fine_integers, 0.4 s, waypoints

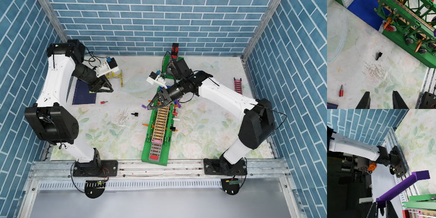R 192 45 268, -39 86 -34, 44 -15 -89, 12. L 295 227 255, 7 -55 -83, -90 -39 18, 30. Camera -171 13 890, 49 -3 -87, -1 -100 2
19186,4543,26780,-17738,-7204,555,1167,29546,22718,25520,22397,-13932,5110,2997

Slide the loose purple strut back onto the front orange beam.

19181,4543,26786,-17714,-7202,569,0,26508,19124,26795,18474,-17661,6952,3012
